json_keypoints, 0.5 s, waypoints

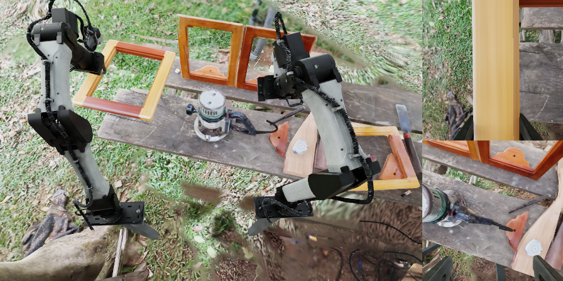R 286 -246 313, 50 2 -87, 4 -100 1, 83. L 452 345 260, 41 -4 -91, -22 -97 -6, 41. Camera -187 -27 898, 47 -3 -88, -4 -100 1
{"right": {"points": [226.6, -247.8, 417.7, 283.9, -194.5, 313.2, 288.2, -297.4, 313.7]}, "left": {"points": [402.5, 350.1, 369.0, 445.3, 315.8, 258.0, 459.0, 375.2, 261.8]}}

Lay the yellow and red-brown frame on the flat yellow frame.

{"right": {"points": [233.1, -166.9, 429.4, 303.8, -124.5, 330.2, 297.7, -219.0, 330.7]}, "left": {"points": [325.8, 194.7, 406.3, 376.2, 178.7, 298.1, 378.8, 198.6, 298.2]}}
